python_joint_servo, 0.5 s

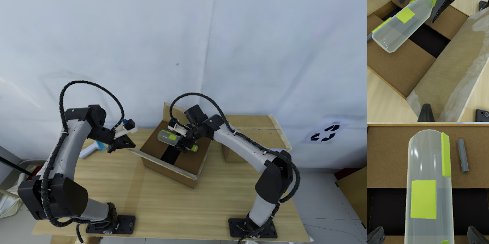R joints 41 103 96 -51 -15 -22, 317 19 207, 23 53 -82, 92 -39 1, 92. L joints 8 83 86 -92 46 82, 248 223 261, 10 -71 -70, -97 -23 9, 0. Camera -109 11 810, 68 0 -74, 2 -100 2
right.servo_j([0.710, 1.793, 1.681, -0.895, -0.256, -0.388])
right.gripper.move(0.092)
left.servo_j([0.139, 1.454, 1.506, -1.609, 0.797, 1.425])
left.gripper.move(0.000)

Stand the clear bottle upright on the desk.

right.servo_j([0.721, 1.853, 1.671, -0.838, -0.248, -0.379])
right.gripper.move(0.093)
